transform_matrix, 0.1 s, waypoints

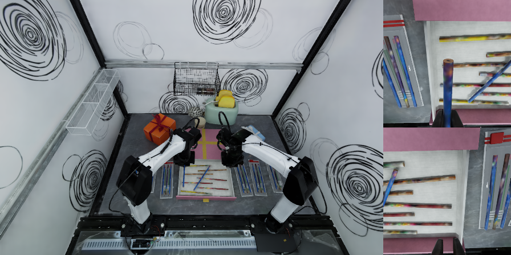R 251 -115 131, -1 0 -100, -4 -100 0, 13. L 257 116 132, 0 0 -100, -3 -100 0, 6. Camera -117 97 884, 64 -2 -77, -1 -100 2
right matrix: 0.999 -0.042 -0.013 0.251 -0.042 -0.999 -0.001 -0.115 -0.013 0.002 -1.000 0.131; gripper: 0.013
left matrix: 1.000 -0.028 0.001 0.257 -0.028 -1.000 -0.003 0.116 0.001 0.003 -1.000 0.132; gripper: 0.006

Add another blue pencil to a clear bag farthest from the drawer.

right matrix: 0.999 -0.037 -0.012 0.247 -0.037 -0.999 -0.002 -0.098 -0.012 0.002 -1.000 0.128; gripper: 0.017
left matrix: 0.999 -0.036 -0.005 0.257 -0.036 -0.999 0.001 0.147 -0.005 -0.001 -1.000 0.128; gripper: 0.000
